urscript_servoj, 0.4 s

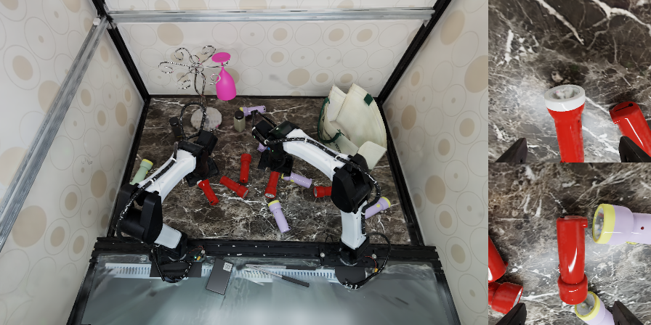R joints 44 114 99 -74 1 58, 279 -42 109, 1 1 -100, -26 -97 -1, 72. L joints -22 84 59 -57 -6 -48, 257 226 92, 15 5 -99, 47 -88 2, 75. Camera -178 44 985, 49 3 -87, 3 -100 -2
servoj([0.7612, 1.9932, 1.7306, -1.2948, 0.0089, 1.0188]) # right
rq_move(61) # right
servoj([-0.3893, 1.4582, 1.0251, -1.0014, -0.1096, -0.8441]) # left
rq_move(54) # left

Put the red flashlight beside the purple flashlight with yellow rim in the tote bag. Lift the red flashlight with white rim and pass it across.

servoj([0.7636, 1.9987, 1.7390, -1.3143, 0.0087, 1.0243]) # right
rq_move(65) # right
servoj([-0.5272, 1.4134, 1.0611, -1.2166, -0.0011, -1.0782]) # left
rq_move(60) # left
